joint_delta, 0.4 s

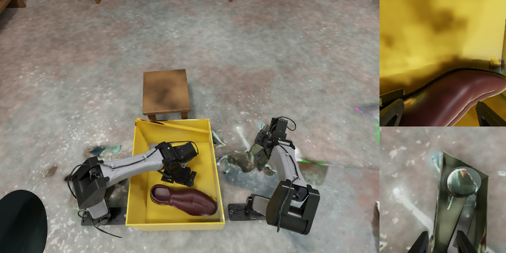R joints -17 74 45 -28 3 15, 309 -418 114, 50 -20 -84, -51 -85 -11, 35. L joints -62 105 79 -59 19 -44, 119 -18 99, -24 -22 -95, -30 -91 28, 92. Camera -84 -45 945, 50 -1 -87, -3 -100 0

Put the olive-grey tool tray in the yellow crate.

R540566542474528593496 L477561534484423368501
